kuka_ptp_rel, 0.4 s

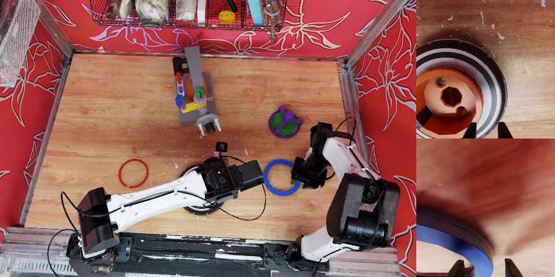R joints -8 102 60 -64 -4 14, 231 -328 19, -25 11 -96, -40 -92 0, 37. L joints -67 115 103 -72 -13 -65, 192 -57 124, 25 0 -97, -2 -100 -1, 17. Camera 24 -38 890, 38 2 -93, 5 -100 -1

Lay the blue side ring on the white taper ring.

R: PTP_REL {A1 -0.14, A2 0.00, A3 -0.01, A4 0.09, A5 -0.12, A6 0.14}
R: GRIP(0.0)
L: GRIP(16.8)
